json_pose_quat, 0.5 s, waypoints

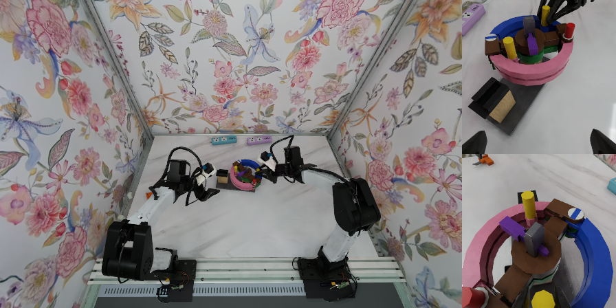R 387 -66 128, 26 84 -48, 95 -30 -2, 20. L 309 142 153, 35 -77 -53, -91 -42 1, 86. Camera -128 70 892, 63 -1 -77, -1 -100 0
{"right": {"position": [0.387, -0.066, 0.128], "rotation": [0.308, -0.698, -0.504, -0.405], "gripper": 0.020}, "left": {"position": [0.309, 0.142, 0.153], "rotation": [0.266, 0.737, -0.469, 0.408], "gripper": 0.086}}

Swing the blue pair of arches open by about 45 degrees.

{"right": {"position": [0.365, -0.052, 0.134], "rotation": [0.265, -0.735, -0.439, -0.443]}, "left": {"rotation": [0.265, 0.737, -0.469, 0.407]}}
